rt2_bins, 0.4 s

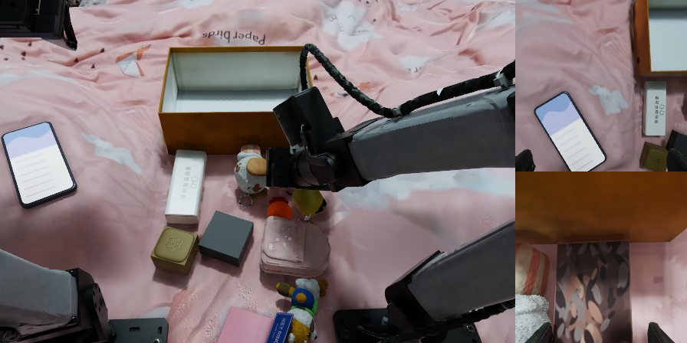R 280 -78 158, 56 15 -81, 3 -99 -16, 68. L 271 258 431, 46 -2 -89, -2 -100 1, 93. Camera -130 11 677, 62 -5 -78, -5 -100 2

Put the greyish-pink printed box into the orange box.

0 128 128 123 127 131 128 83 128 128 128 128 128 128 0
